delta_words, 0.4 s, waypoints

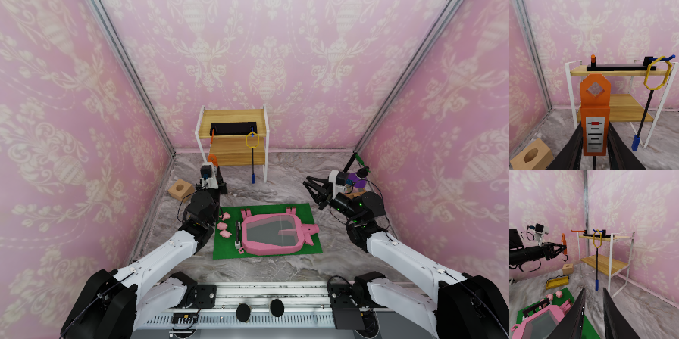R 190 506 359, -78 -12 61, 62 1 79, 25. L -151 507 414, -5 -7 100, 100 2 5, 30. Camera 797, 0 77 63, 100 0 0

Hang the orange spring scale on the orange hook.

R right 0 tipaway 0 open 1 L up 4 near 1 tipaway 0 close 7
